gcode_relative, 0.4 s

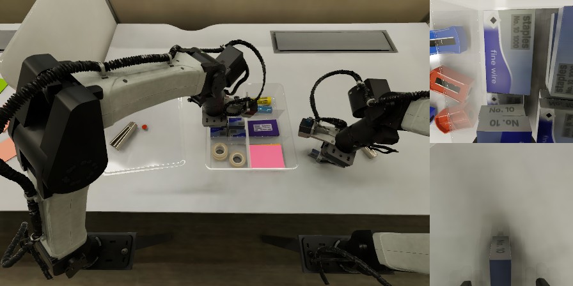R 255 -308 32, 5 10 -99, 87 -49 -1, 46. L 363 -1 46, 17 -11 -98, -99 -1 -17, 29. Camera 51 1 548, 42 1 -91, 1 -100 -1

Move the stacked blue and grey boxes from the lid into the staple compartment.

T1 G91 G1 X0.0 Y0.0 Z0.0 A0.0 B0.0 C0.0 S2.0
T2 G91 G1 X1.4 Y-0.4 Z1.4 A0.1 B-0.4 C-0.1 S40.8
